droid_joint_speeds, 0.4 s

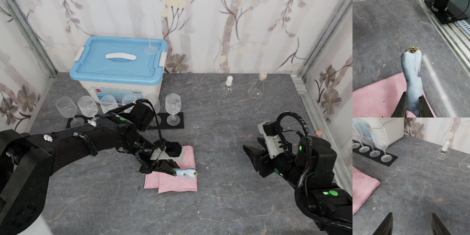R joints 4 55 23 3 -21 -13, 304 -222 142, 78 42 -47, 49 -87 2, 51. L joints -31 106 66 -39 53 73, 241 13 97, -29 -75 -59, -94 33 4, 16. Camera -6 -2 712, 58 2 -81, 2 -100 -1

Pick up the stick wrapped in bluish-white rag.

[0.67, -0.03, 0.28, -0.44, -0.21, -0.17, 0.46, 0.04, 0.09, 0.10, -0.01, 0.13, 0.04, 1.00]
